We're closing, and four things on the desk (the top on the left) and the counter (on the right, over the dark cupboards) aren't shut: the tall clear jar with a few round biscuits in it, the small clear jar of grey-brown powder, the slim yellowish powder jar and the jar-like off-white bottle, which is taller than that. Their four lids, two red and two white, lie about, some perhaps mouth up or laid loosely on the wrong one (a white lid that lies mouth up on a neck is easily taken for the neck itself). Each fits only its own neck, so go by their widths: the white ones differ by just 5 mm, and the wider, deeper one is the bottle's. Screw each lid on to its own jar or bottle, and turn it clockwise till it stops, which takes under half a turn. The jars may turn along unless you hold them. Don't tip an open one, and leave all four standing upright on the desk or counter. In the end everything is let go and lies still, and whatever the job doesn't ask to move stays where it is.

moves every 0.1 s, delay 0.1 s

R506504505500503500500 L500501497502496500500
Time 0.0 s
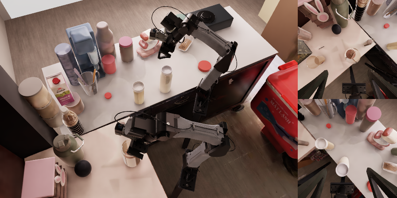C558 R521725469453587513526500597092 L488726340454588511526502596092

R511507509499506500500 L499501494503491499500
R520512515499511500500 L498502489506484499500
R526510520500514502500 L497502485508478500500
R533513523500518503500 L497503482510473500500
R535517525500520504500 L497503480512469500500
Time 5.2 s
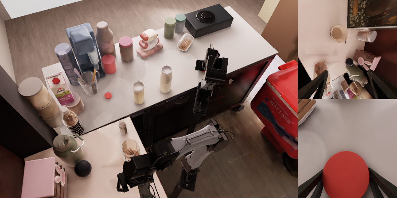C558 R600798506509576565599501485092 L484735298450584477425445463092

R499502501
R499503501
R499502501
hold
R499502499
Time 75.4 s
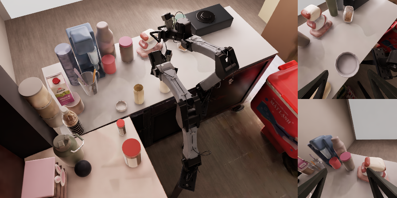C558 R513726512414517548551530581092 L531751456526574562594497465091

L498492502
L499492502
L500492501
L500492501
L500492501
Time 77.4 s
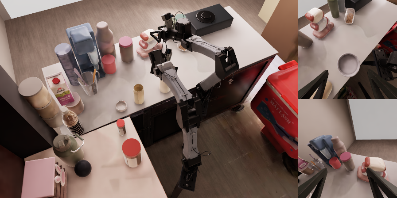C558 R513726512414517548551530581092 L530748457524574563594499466091

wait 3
R498500500500498501500 L503503502
R495499500501496502500 L506504505
R492500500501494502500 L507507508
R489502499501491502500 L506510509
R487501498502489503500 L503514508
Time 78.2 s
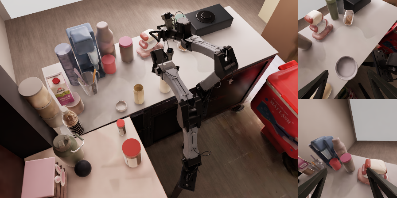C558 R511726513412514546548529583092 L533748458524573564594499465091

R485498497503487503500 L501519507
R483497495504485504500 L498522505497499499500
R482495494505483504500 L496526503495499499500
R482491492507482505500 L496529501494499498500
R482489491508481505500 L496530501494499498500
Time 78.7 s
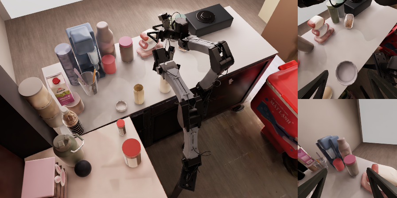C558 R506727514406508533534528590092 L533746461523571567594502465091

R482487489509481506500 L496530501494499498495
R482487487510481506500 L496530500493499498495
R483489485510480505500 L496529500493499498493
R483489483511480505500 L496529500493499498493
R483489480511480505500 L496529500493499498493
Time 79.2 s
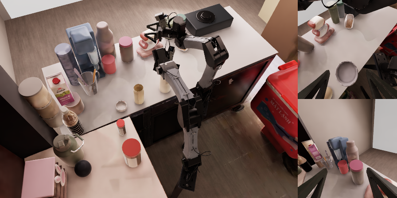C558 R500725511401497512512519598092 L533747461523570567594502465083

R484490477512481505500 L497527500494499498493
R485490473512482505500 L497519499496500499493
R485490468511482505500 L497508499498500500493
R486489464511483505500 L498497500500500500493
R487490462510484505500 L499492500501500500493
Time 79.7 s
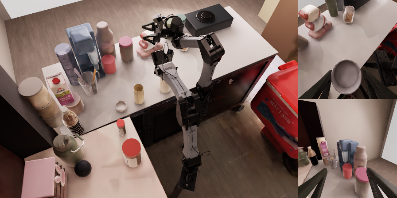C558 R495722503401489491490503599092 L533754461524574563594498466070

R489490456508485505500 L499484501501500500493
R490493452506486505500 L500476501501500500493
R494494443502487504500 L503449488504498498493
R499493436500489504500 L505426475507495496493
R505486427498490506500 L508415456507490489495
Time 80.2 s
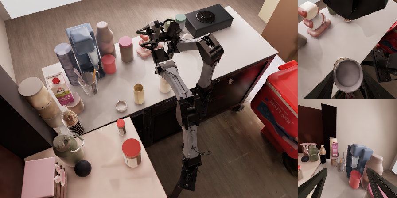C558 R491719485406483471472490596092 L534751458526577558594494467062

R508482424497492507500 L510403443509485485495
R510485430494494506500 L508406440509482480506
R512488438493496506500 L507419443508480476500
R508493464494499504500 L497437455507479473500
R503495486495502502500 L489447465508477472500
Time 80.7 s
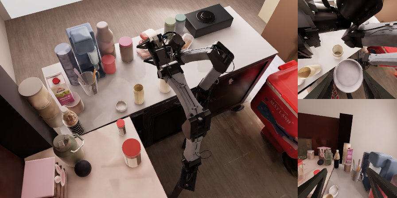C558 R495715454413476458459488591092 L535724437527570566596474489061

R499498500496503500500 L481452475509477472500
R499499500496502500500 L477454481511478472500
R500499498497501500500 L471458489512480473500
R500500498497500499500 L468460494513482473500
R501499498 L466464500514486474500
